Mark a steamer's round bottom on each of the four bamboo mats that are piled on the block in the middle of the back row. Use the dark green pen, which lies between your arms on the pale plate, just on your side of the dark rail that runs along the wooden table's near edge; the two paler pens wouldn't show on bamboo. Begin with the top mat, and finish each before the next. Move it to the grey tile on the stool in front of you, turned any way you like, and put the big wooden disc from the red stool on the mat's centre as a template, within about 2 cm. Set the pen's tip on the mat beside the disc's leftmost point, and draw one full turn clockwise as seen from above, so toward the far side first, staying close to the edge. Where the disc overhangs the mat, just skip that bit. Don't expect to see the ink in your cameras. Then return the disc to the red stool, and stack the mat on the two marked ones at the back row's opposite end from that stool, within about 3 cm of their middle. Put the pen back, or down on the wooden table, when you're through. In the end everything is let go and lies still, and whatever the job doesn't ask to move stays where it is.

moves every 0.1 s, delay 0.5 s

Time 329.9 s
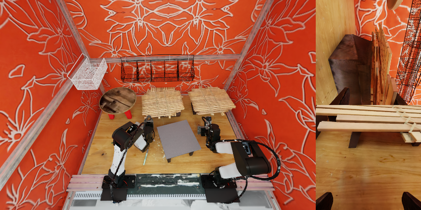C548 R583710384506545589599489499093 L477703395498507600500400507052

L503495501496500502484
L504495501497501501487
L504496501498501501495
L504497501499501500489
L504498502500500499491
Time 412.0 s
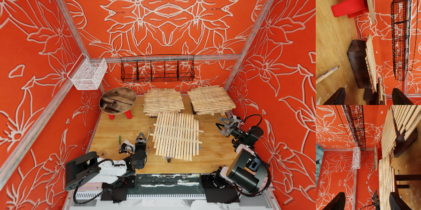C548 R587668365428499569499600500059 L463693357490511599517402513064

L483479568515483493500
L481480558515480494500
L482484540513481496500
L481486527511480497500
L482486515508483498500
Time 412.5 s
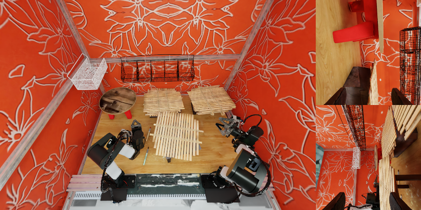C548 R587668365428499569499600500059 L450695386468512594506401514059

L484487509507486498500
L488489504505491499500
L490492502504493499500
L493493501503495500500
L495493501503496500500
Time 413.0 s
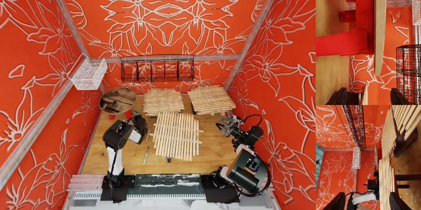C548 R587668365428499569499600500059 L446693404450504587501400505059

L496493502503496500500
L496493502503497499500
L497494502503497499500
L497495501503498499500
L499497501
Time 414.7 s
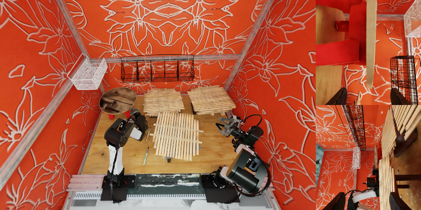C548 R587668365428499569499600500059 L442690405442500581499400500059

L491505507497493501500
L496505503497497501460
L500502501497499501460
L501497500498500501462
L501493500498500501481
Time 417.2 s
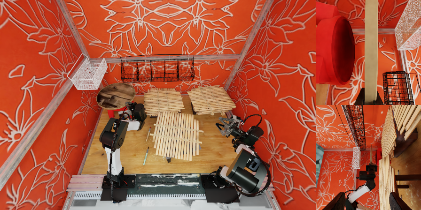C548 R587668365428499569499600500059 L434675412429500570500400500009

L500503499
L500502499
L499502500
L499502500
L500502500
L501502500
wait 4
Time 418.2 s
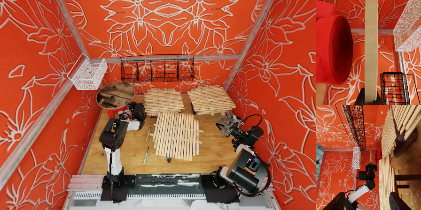C548 R587668365428499569499600500059 L434675412429501570499400500009

R497499499499502500500 L503501497500505501492
R494499498499504501500 L506500493500509501492
R486498494498509501500 L513500485501520501492
R480497492498513501500 L521496481502530500492
R475498489498515501500 L533493476504541500492
R477501489498517502500 L542490475506548499492
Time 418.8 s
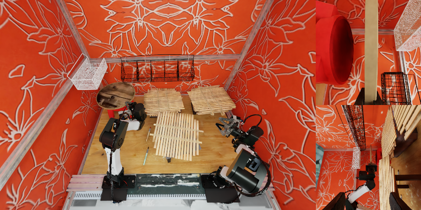C548 R587669365428499569499600500059 L434675412429501570499400501009

R482506491497516503500 L549490475507552498492
R486508494497514503500 L553489476507554498492
R491507499496510503500 L555487476508554498492
R494507503496507504500 L557484475509553497492
R496505505497504503500 L559484474509552497492
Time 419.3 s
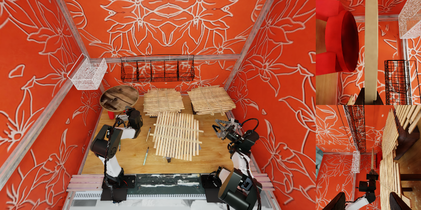C548 R577667359436499577502600503059 L438678400455505589501400506009

R496501505498502502500 L561483473508552498492
R498497503 L561481471508552498492
R500496502 L560479470509552498492
R500494502 L559477468509552498492
R500494501 L559475469509552498492
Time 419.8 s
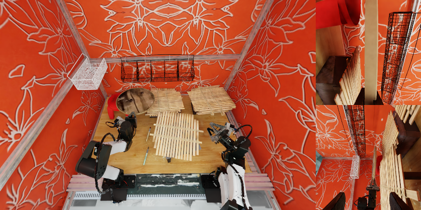C548 R571669357443500582501600501059 L453680390514507599501400507009

R499494501 L558472472509552498492
R499493500 L556471474509552497492
R499493500 L549474474508548498492
R500494500 L544479474507545498492
R500493500 L536485476505538499492
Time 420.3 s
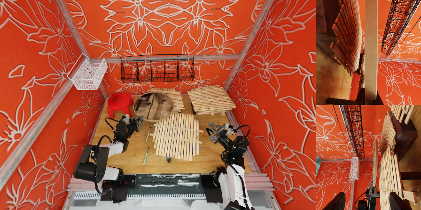C548 R571670358444501583500600499059 L472680380566507575501400508009

R499494500 L530491479504532500492
R499494500 L521496484502523500492
R500495500 L514500490501516500492
R500496500 L508504496500510500492
R500497500 L505505500500506500492
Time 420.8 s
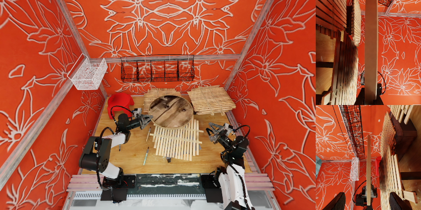C548 R571670358444501583499600498059 L489671374595500531500400502009

R500498500 L504504502500504500492
L504503503
L504503504
L503502503
L502501501
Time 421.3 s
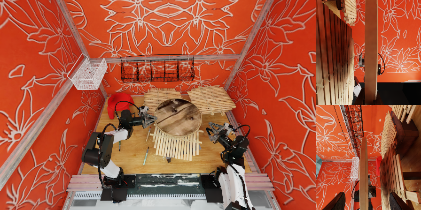C548 R570669358444500583499600499059 L493669369599500512500400501009

L501498500
L501498499
hold
hold
hold
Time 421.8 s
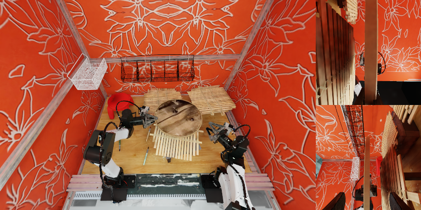C548 R570668358444500583499600500059 L494670370599500510500400502009

hold
hold
hold
hold
R500491501503500499500
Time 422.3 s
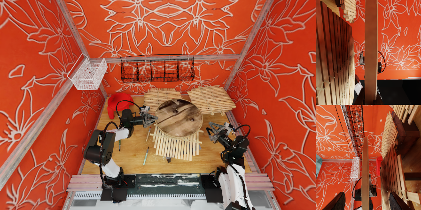C548 R570668358444499583500600500059 L494669370600499509499400499009

R499481503505501498500
R493478504506499498500
R488481506506496498500
R481491507504491499500
R477496509502487499500
R477499509501486499500
R478498508501487499500
R484501505501490499500
R488504503500492500500
R494509501498496500460
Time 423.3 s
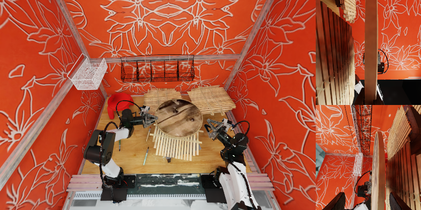C548 R564663360437496578501600506059 L495669370600499509499400499009

R498513500496498500460
R498510498497499500461 L500501500499500500508
R499507497499499500480 L500503500
R499503497501499500492 L500504500499500501514
R499503497500499501492 L500504500499500501511
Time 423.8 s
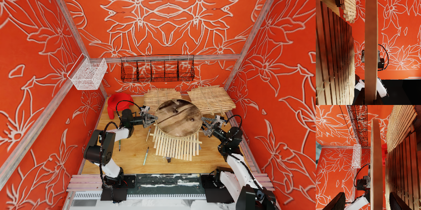C548 R559665364429498570500600502040 L495669370600499509499400499009

R499502497500499501492 L499506497498499501524
R499500498 L498508495496499501518
R499499498 L496509496495498501527
R499497498 L494510496494496501517
R499496498 L485511498493491502517
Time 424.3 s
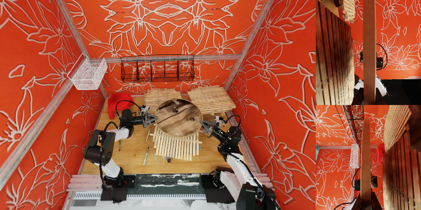C548 R559667364429501570500600499009 L494668370600499509499400498021

R499495499503499500492 L477511499493487502509
R499495499503499500492 L465514500492481503505
R499496499 L458519500491477504500
L459513499493478504500
L464505500497481504500
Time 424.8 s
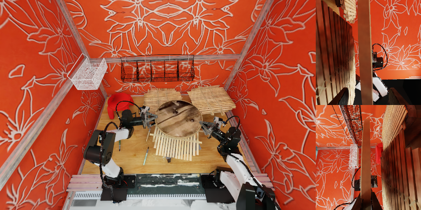C548 R559669363429501570500600498009 L494670369599499511500400499059

L469512499494483508500
L471525497489483511500
L471538493484483515494
L470547492480483518494
L467551489478483521494
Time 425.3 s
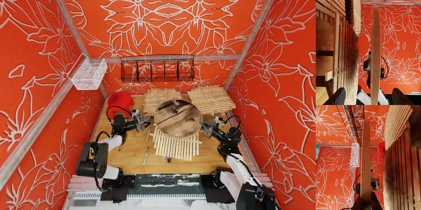C548 R558667363428499569500600501009 L480670369594502535502400500064

L466551488477484524500
L462547486477487528500
L460545482476489531500
L455548475473494536495
L453552468469498539495
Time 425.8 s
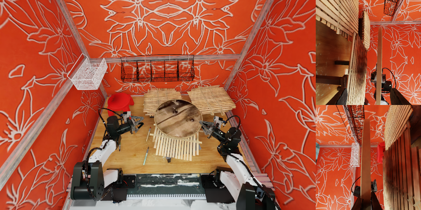C548 R558667363428499569500600501009 L469675367583520553518402509057

L449553462464504541494
L447554455461510541500
L447549449459517539500
L448543446457523537500
L451535445457527532495
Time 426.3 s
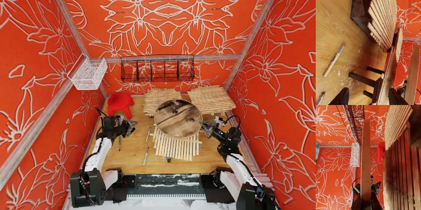C548 R558667363428499569500600501009 L454685366559559555550420532052

L453528446458529527495
L460522449462527520495
L467518454465524515500
L477516461473517510500
L485516466478512506500
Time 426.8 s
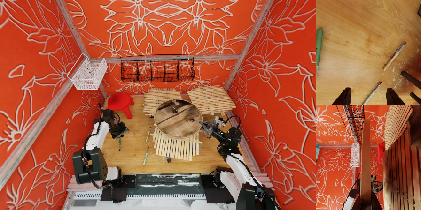C548 R558667363428499569500600501009 L435700358527595516586469542046

L491513471484506504500
L495513473486502502500
L498510474487500501500
L499508475488499500500
L500506475488498500500
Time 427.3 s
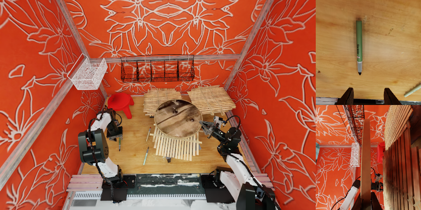C548 R558667363428499569500600501009 L424708352507598484598496521042

L500505475488498500500
L500505474488498500500
L500505474488498500500
L500504477489498500500
L501501482491498500500
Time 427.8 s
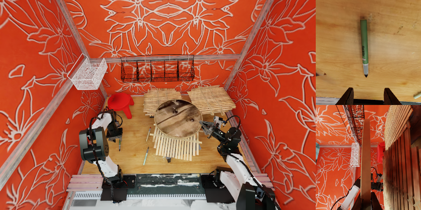C548 R558667363428499569500600501009 L423710352505598482599498517042

L501499488494499500500
L501499492497499500500
L501499496
hold
hold
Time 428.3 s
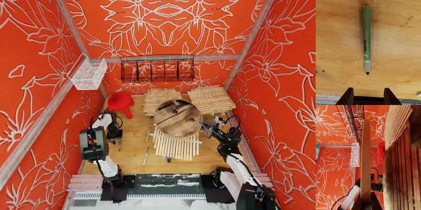C548 R558667363428499569500600500009 L423712347505597474598500517042

hold
hold
hold
hold
hold
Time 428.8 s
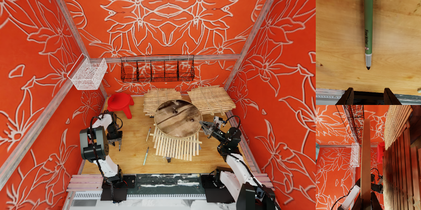C548 R558667363428499569500600500009 L423712345505596471598500518042

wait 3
R502503496500497500492 L499505506503500500500
R503506492500495501492 L498511510504500500500
R505512482501489502492 L498520511505500501500
R507515474502484502492 L498529510504500500500
R505515471503482501492 L498535506
R501511469504481500492 L499537505
R497511474505484498492 L499531504501500500500
R496514480504487498492 L499525503500500500500
R497514487502492498492 L499517502
R499513493500496499492 L500512500
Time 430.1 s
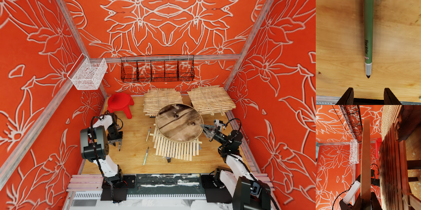C548 R562674358423499563496600496009 L423718346504596474598501519042

R501507496 L500507498499500499500
R503506499 L500505497498500499500
R503507501497502502492 L500505497498500499460
R504508502496503502492 L500505497498500499460
R504508502495503503492 L501505497498500499483
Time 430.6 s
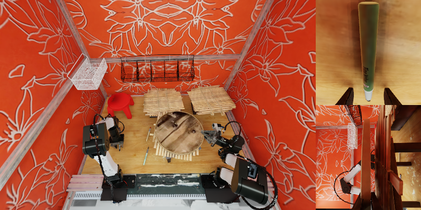C548 R560679351413498550498600501009 L423725346505596473598501519042

R504506503495503503492 L500505497498500499492
R504505503495502503492 L500504498498500499492
R503504503496502502492 L500504498498500500492
R502502502498502501492 L500500498
L500496498
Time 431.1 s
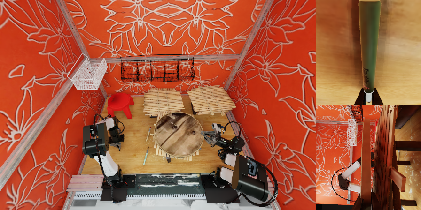C548 R560679350413497549499600505009 L423725346505596473598500519009

R501502501 L500484498
R501502501 L500473498
L500463499
L500456501
L500460500
